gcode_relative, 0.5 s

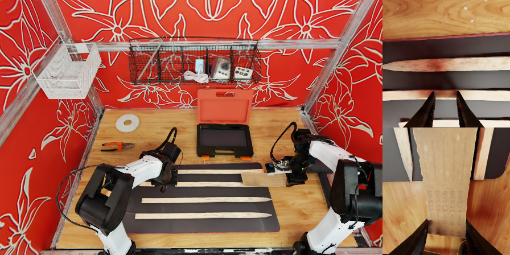R 293 -322 51, -1 9 -100, 100 -1 -1, 58. L 294 180 20, 20 0 -98, -2 -100 -1, 37. Camera -124 69 875, 65 0 -76, -1 -100 -1

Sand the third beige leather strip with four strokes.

T1 G91 G1 X1.3 Y59.0 Z0.3 A-0.3 B0.0 C0.0 S41.5
T2 G91 G1 X0.0 Y0.0 Z0.0 A0.0 B0.0 C0.0 S37.0
